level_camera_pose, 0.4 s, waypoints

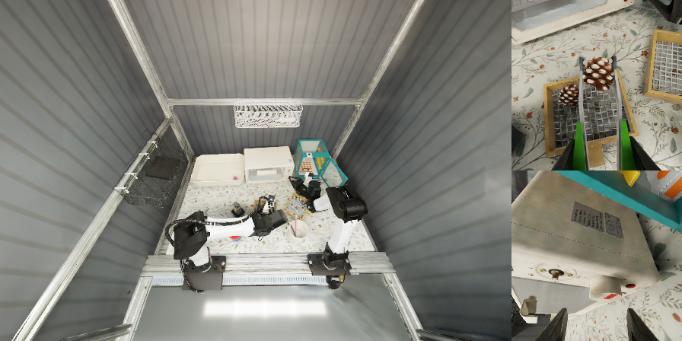R 224 785 564, -48 21 85, 44 90 3, 53. L 61 763 338, 16 68 71, 96 4 -26, 41. Camera 882, -1 77 63, 100 1 0
R556696391452521585544590503053 L515691335516568571596504474041

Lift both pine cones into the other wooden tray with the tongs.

R556696391452521585544590502054 L516695336517564575598500478035
